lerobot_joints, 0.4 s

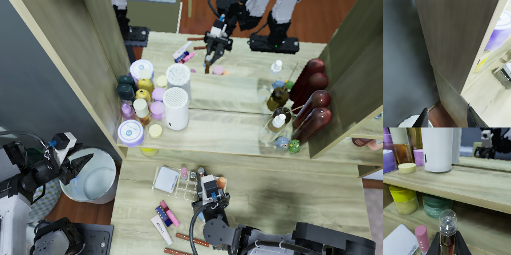R joints 78 89 14 60 58 12, 200 -48 131, 93 34 -14, 34 -94 1, 15. L joints 31 53 28 -35 57 55, 239 290 149, 67 -57 -48, -64 -77 1, 41. Camera 16 -23 896, 40 2 -92, 8 -100 1
{"right_j1.pos": 77.9, "right_j2.pos": 89.1, "right_j3.pos": 14.0, "right_j4.pos": 60.1, "right_j5.pos": 57.6, "right_j6.pos": 11.7, "right_grip.pos": 17, "left_j1.pos": 30.9, "left_j2.pos": 53.1, "left_j3.pos": 28.5, "left_j4.pos": -35.5, "left_j5.pos": 56.5, "left_j6.pos": 54.6, "left_grip.pos": 44}

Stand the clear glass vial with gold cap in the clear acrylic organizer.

{"right_j1.pos": 77.8, "right_j2.pos": 88.2, "right_j3.pos": 14.0, "right_j4.pos": 59.4, "right_j5.pos": 59.1, "right_j6.pos": 11.8, "right_grip.pos": 0, "left_j1.pos": 30.9, "left_j2.pos": 53.1, "left_j3.pos": 28.5, "left_j4.pos": -35.5, "left_j5.pos": 56.5, "left_j6.pos": 54.6, "left_grip.pos": 44}
